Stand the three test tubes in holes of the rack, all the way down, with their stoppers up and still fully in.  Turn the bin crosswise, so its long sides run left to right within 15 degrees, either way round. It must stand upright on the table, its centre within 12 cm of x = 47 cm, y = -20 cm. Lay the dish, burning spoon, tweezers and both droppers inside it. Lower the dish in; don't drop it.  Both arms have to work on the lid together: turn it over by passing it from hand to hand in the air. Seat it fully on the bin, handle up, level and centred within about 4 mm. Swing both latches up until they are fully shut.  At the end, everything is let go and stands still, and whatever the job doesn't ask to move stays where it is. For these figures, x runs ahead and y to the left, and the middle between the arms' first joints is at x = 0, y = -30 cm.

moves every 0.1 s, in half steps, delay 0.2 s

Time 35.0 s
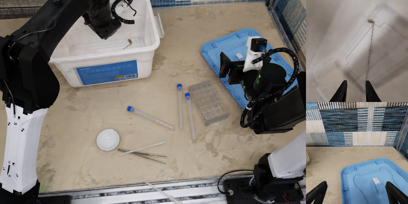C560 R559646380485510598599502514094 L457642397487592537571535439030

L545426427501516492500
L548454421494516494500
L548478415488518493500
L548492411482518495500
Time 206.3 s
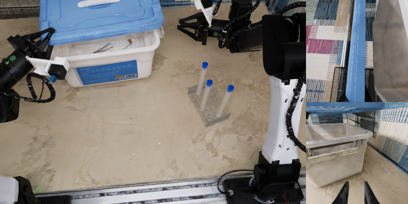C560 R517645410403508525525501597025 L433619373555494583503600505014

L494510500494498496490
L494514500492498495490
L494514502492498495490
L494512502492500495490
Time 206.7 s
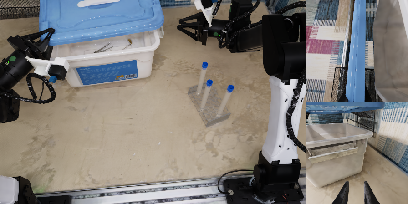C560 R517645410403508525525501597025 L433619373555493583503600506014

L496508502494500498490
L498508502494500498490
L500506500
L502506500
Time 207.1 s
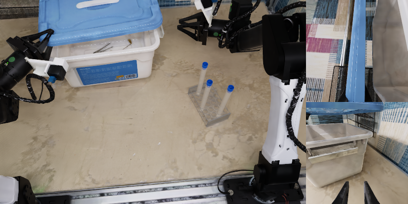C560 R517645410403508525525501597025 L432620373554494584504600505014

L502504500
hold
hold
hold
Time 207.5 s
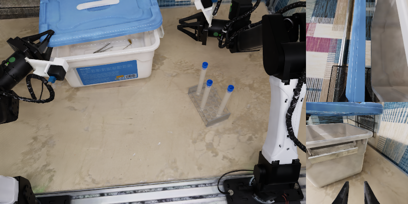C560 R517645410403508525525501597025 L432621373554495584505600503014

hold
L500496500
L500496500
L500496500
L500496500
L500496500
L502496500
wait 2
L500504500498502502490
L500512500494504502490
L500518500490504503490
L500522500490506505490
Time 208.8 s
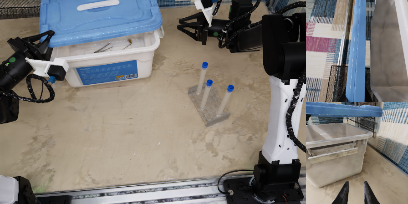C560 R517645410403508525525500597025 L432621373554496584505600501014

L498518500492504505490
L498514502496504506490
L500512502498504506490
L500512502498504506490
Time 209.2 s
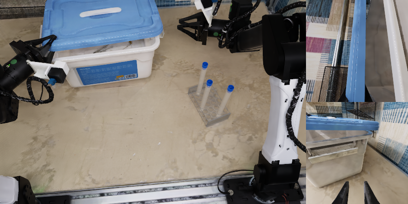C560 R517645410403508525525500597025 L432625372556502583504600495014

L500512504498502506490
L500510504
L498506504
L498506504
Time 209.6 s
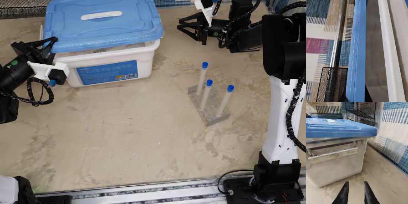C560 R517645410403508525525500597025 L432627372556503583503600494014

L498504504
L498504504
L498504504
L500504504
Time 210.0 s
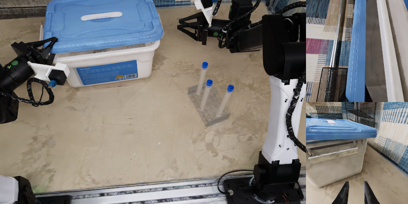C560 R517645410403508525525500597025 L432627372556504583502600494014

L500504502
hold
hold
hold
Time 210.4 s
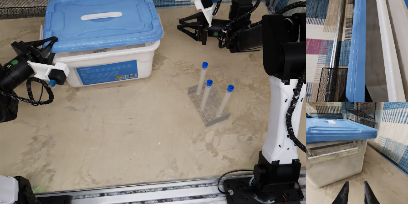C560 R517645410403508525525500597025 L432627373556504582501600494014

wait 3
L496504498
L490506495498500498490
L490506495
L490508493496500496490
L488510493494500494490
L490510493494500494490
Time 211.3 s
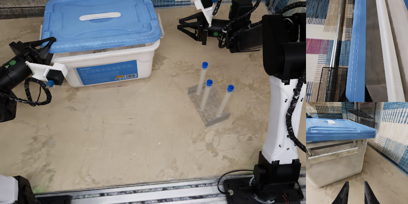C560 R517645410403508525525500597025 L431627372557504582501600494014

L494510494496500496490
L498510496
L498510496
L498508496
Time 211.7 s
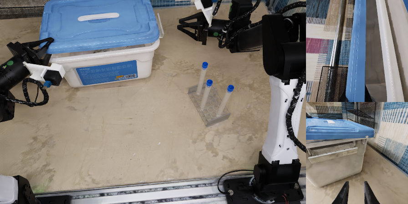C560 R517645410403508525525500597025 L429627372557504582502600494014

L498508496496498496490
L498508496
L500508496
L500508496
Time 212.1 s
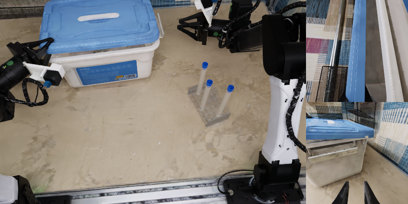C560 R517645410403508525525500597025 L429627372557504582502600494014

L498506498
L498506500
L498504500
L498504500
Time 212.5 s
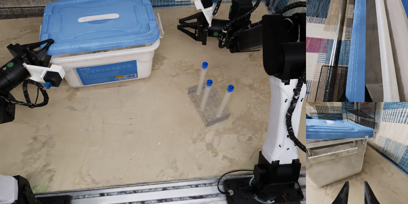C560 R517645410403508525525500597025 L429628371557503582504600493014

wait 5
L502504494
L503506490
L505506488
L505504484
L507504480
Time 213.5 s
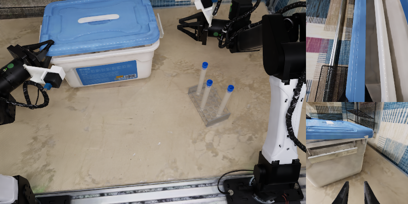C560 R517645410403508525525500597025 L430628371557503582504600494014

L507504482
L507504488
L507504492
L506504494
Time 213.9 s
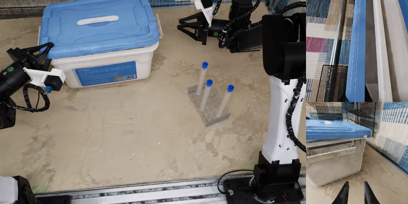C560 R517645410403508525525500597025 L430628369556503583504600494014

L506504494
L506504494
L506504496
L506504496
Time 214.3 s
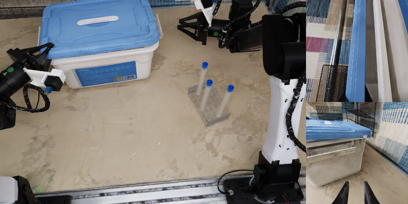C560 R517645410403508525525500597025 L430628369556503583504600494014

L504504498
L504504498
L502504498
L504504498
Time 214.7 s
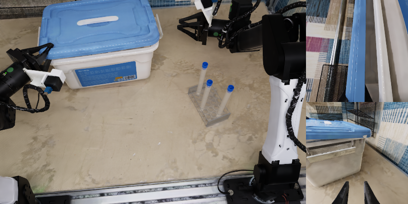C560 R517645410403508525525500597025 L430628368555503583504600494014

L502504498
L502504498
L502504498
L502504498
L502504498
L502504498
L502504498
L502504498
L502504498
L504502498
L502502498
L502504498
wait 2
L502502500500502500515
L502502500500502500515
L491504485502502498511
L476512472
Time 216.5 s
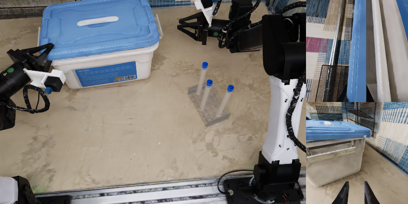C560 R517645410403508525525500597025 L430629368556504583503600493022

L469514460
L465514455
L465508459496496498500
L465504461
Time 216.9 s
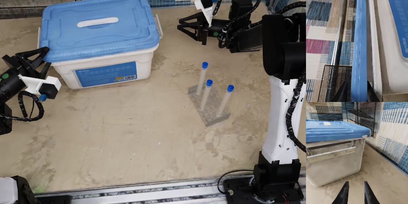C560 R517645410403508525525500597025 L427630363558503581503600495027

L462504463
L462492467506496502500
R477514488500502502475 L463504485513504509472
R451528479500502502475 L466530504517510513472
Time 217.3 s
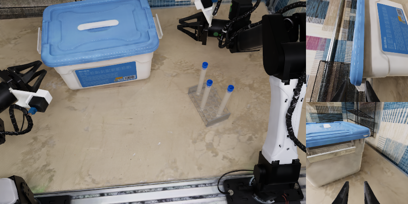C560 R517645410403508525525500597025 L423634356559507581506599488027

R450532476498502502491 L473532514519510515491
R439532478 L474530526525512522500
R439518484 L471518536534514528500
R453510489 L467516542534512528500
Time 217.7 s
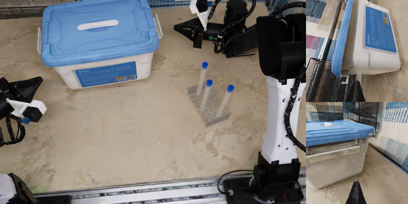C560 R512648407403507525525499597000 L419645353564509576509598481000

R445508488 L472512558530506524500
R437510486496506500500 L479500575529504522500
R451512488496506500500 L484488589527500520500
R470512492496504500500 L488482587523496516500
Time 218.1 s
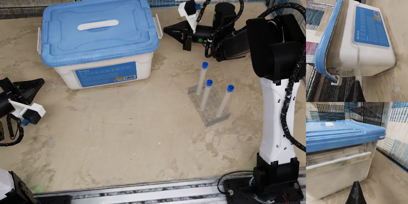C560 R503648406403506524524498597000 L417651358570508571503599486000

R492514497496506500500 L489480577519492513500
R500514500496506500500 L482482561515486511500
R502512498496504500500 L480482557513484509500
R500512498494504500500 L480486555512484507500
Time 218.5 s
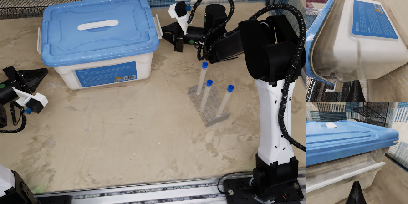C560 R498648404403506524524498597000 L418651367574507567498600492000

R500512498 L480488557510486507500
R500506498 L480488553510486507500
L480486551508484507500
L481488549508484507500
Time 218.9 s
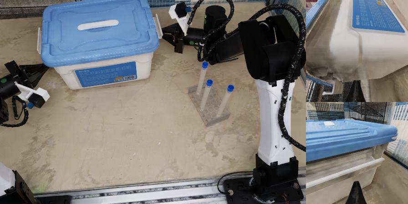C560 R498650404404507526526500597000 L418651371573507568497600493000

L483488549510486507500
L481488549510486507500
L481488543512486507500
L482488535512486507500
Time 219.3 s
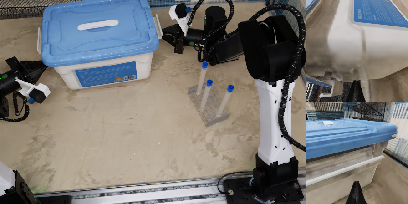C560 R498650404404507526526501596000 L418651374573507568497600492000

L482488531512486507500
L482486531512486507500
L482486531512486507500
L482486531512486507500
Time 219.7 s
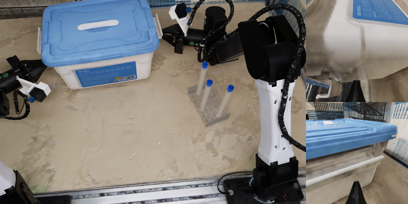C560 R498650404404507526526501596000 L418651375573507568497600492000

L484486527512488507500
L487486519510490505500
L491490511506494502500
L496494506
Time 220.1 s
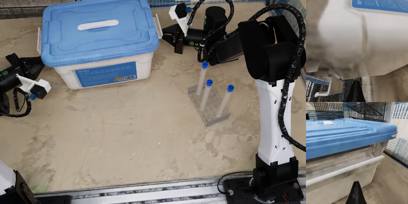C560 R498650404404507526526501596000 L416650378570507571496600495000

hold
hold
hold
hold
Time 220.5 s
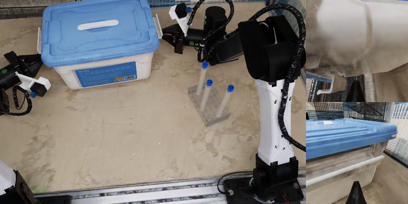C560 R498650404404507526526501596000 L415649379569506573495600497000

R498486502 L502490494498500500500
R496474502502496500500 L501478492498498500500
R500464504 L499468492
R502452504 L495456490
R502434504 L495450490
R502420504508498503500 L497450490
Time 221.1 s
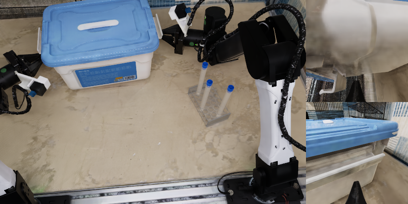C560 R498651404404509526526503597000 L415648379568506573495600496000

R502410504510498503500 L497450492
R502410504508498503500 L496446494
R502430504508498501500 L496456496
R500438504510496503500 L498464496
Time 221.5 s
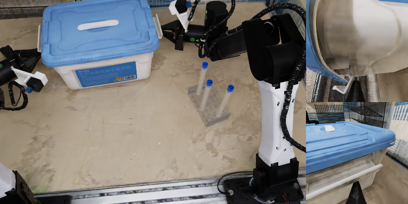C560 R498646404404509525526503597000 L415642378568507573496600494000

R498446502510496503500 L498472494
R498452502510496503500 L500478494
R498454502508496503500 L498480494
R498454502510498503500 L500486496
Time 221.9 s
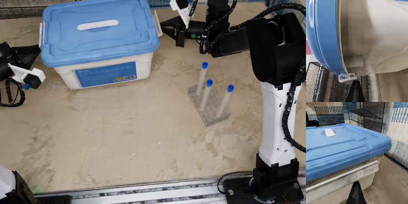C560 R499643405404509525526504597000 L415639379568507573496600494000

R498458502510498503500 L498494496
R500468500508498501500 L500500498
R500484500
hold
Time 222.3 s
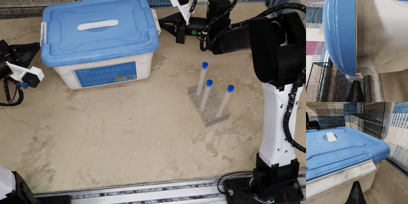C560 R498638405403508525525501597000 L415637378568507573495600495000

R500510500
R502512500
R502510500
R500510500
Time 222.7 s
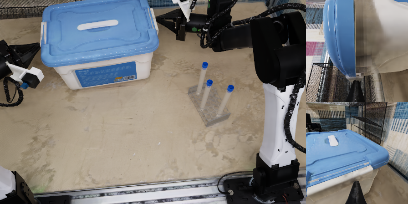C560 R498636405403507524524499597000 L415637378568507573495600496000

R500508500
R502508500
R502508500
R500508500
R502508500
R502508500
R502508500
R500508500
R500506500
R500506500
R500506500
R500506502
R500504502
R500504502
R500504502
R494504500 L504500500
R488504499 L510498503
R488504499 L512498503
R486504499 L516498503
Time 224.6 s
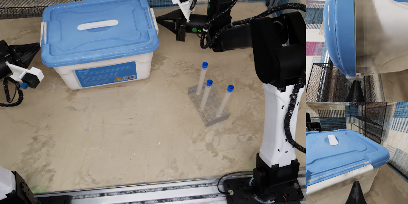C560 R498637405403507524524499597000 L415637378568507573495600496000

R480504497 L518496503
R480504495 L518496503
R482504495 L516496501
R486504495 L514498501
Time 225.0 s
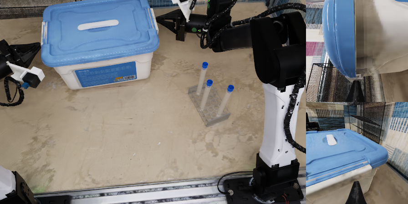C560 R498637405404508526526499597000 L415637378568507573495600496000

R486504495 L514500499
R486504495 L514500499
R486504495 L514500499
R488504495 L512500499
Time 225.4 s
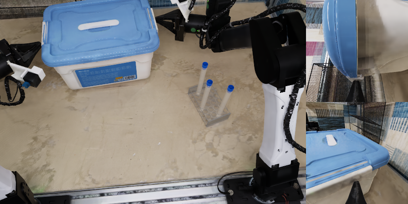C560 R498637405404508526526499597000 L415637379568507573494600496000

R488504495 L510500497
R490504495 L510502495
R490502493 L510502495
R490502493 L508502495
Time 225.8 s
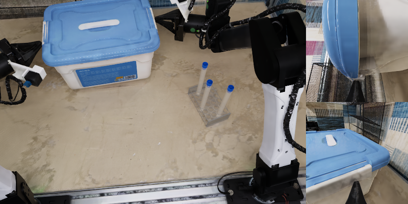C560 R498637406404508527527499596000 L416637379566507574494600496000

R490502493 L508502495
R490502493 L508502497
R492502493 L508502497
R492502493 L508502497
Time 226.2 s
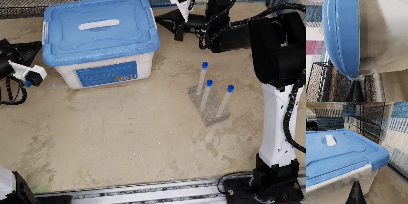C560 R498637406404507527527499596000 L416637379566507575495600496000

R513496489 L493498483
R533492486 L480494469
R547488481498498500500 L469490460500502500500
R557482482 L459490459
R563468490 L454494467
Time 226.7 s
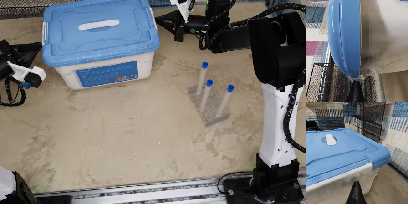C560 R498638405404508526526500597000 L416636377568506573495600496000

R558452500510506501500 L455504481496494500500
R560446506514508501500 L459508485496492500500
R556450504514508501500 L461508489496490500500
R554456504512508501500 L457506489496490500500
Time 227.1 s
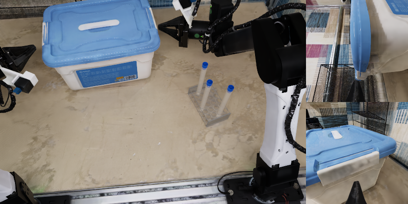C560 R501640401403509522523505597000 L414633372570505571495600498000

R556458504510508501500 L455506489496488500500
R556458506512508501500 L455506489496488500500
R556456506512508501500 L457506489496488502500
R552456506512508499500 L459506491496490502500
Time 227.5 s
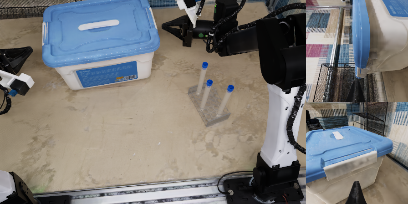C560 R503639401403509522523505597000 L412633370570505571495600497000

R546458505512508499540 L464508495496490500540
R540460505512508499540 L466510500498490500540
R538464507512508501540 L468510502498490500540
R538466507510508501540 L468510502498488500540
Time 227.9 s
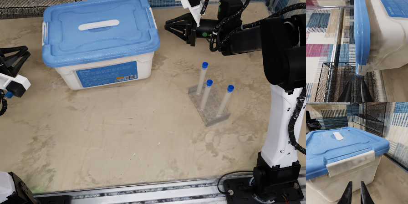C560 R506638400403508523523504597026 L411632368570506571495600497027

R537466509510508501540 L466510504496488500540
R531466508512506501528 L466512504496488500527
R518476505508504501512 L472510504496490500511
R504492500 L484510505498492500500
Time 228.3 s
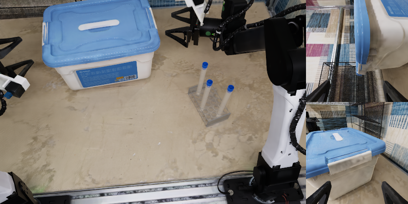C560 R508637401403508524525503597082 L410632368570506571494600498083

L490508505
R498504500 L492506505
L494506506
L496506504
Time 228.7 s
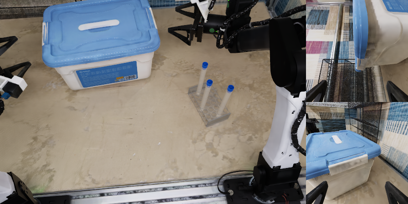C560 R510633401404507526526500596093 L408632368568506573495600497093

L498504504
hold
hold
hold
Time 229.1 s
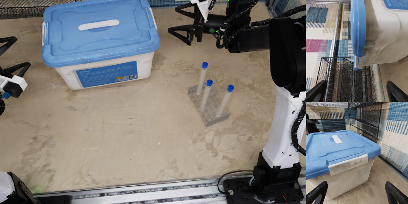C560 R510633401404507526526500596093 L407633368567507574495600496093

hold
hold
hold
hold
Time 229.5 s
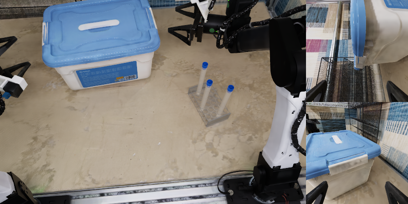C560 R510633401404507526526500596093 L407633368566506574495600496093

hold
hold
hold
hold
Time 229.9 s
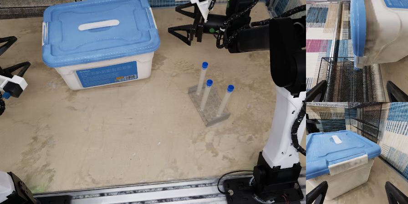C560 R510633401404507526526499596093 L407633368566506574494600496093

hold
hold
hold
hold
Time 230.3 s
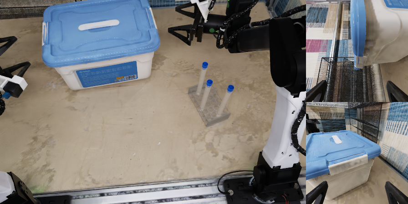C560 R510633401404507526526499596093 L407633368566506574494600496093

done
